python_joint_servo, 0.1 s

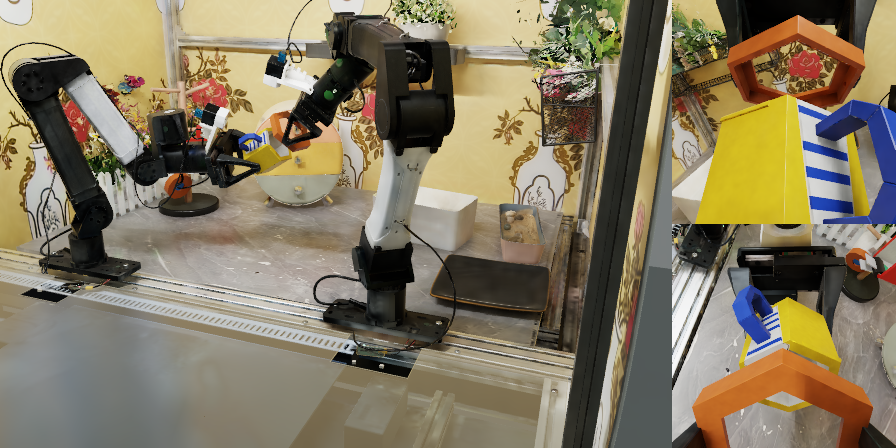R joints 37 67 74 -61 -32 -61, 171 -66 292, 8 72 -69, 93 19 31, 79. L joints -40 74 14 66 41 15, 182 17 226, 17 -98 7, -93 -19 -33, 68. Camera -887 -568 528, 87 34 -34, 37 -93 0
right.servo_j([0.648, 1.163, 1.294, -1.070, -0.560, -1.058])
right.gripper.move(0.079)
left.servo_j([-0.690, 1.295, 0.244, 1.153, 0.716, 0.263])
left.gripper.move(0.068)

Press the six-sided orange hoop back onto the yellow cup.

right.servo_j([0.654, 1.178, 1.273, -1.011, -0.564, -1.035])
right.gripper.move(0.068)
left.gripper.move(0.057)
